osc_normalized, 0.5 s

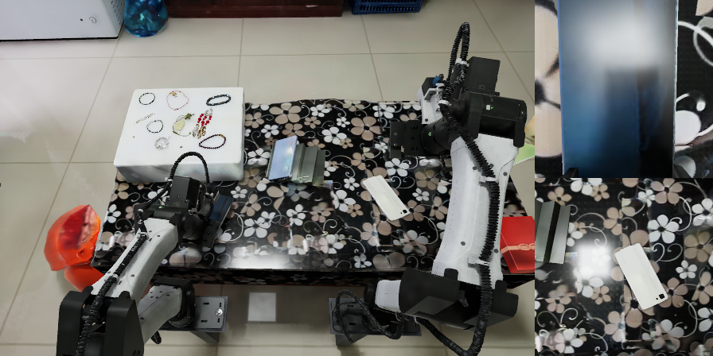R 275 -278 314, 49 0 -87, -2 -100 -1, 94. L 197 191 45, 31 -13 -94, -33 -94 2, 52. Camera -146 3 852, 54 3 -84, 2 -100 -2

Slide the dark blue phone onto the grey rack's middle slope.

[0.000, 0.000, 0.000, 0.000, 0.000, 0.000, -1.00, 0.118, -0.360, 0.150, -0.188, -0.085, 0.042, 0.78]
